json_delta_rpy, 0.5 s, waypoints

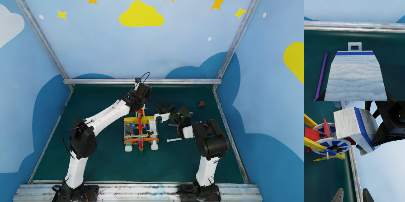R 440 -115 144, 68 73 -7, 29 -18 94, 26. L 490 7 197, 81 4 -59, 5 -100 0, 60. Camera -99 -61 871, 63 -1 -78, -1 -100 0

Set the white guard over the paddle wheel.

{"right": {"position": {"x": -0.2, "y": -0.3, "z": -0.3}, "rotation": {"roll": 0.0, "pitch": -0.7, "yaw": -0.4}}, "left": {"position": {"x": -13.7, "y": 4.8, "z": 3.2}, "rotation": {"roll": 0.7, "pitch": -1.2, "yaw": 0.9}, "grip": 0.54}}
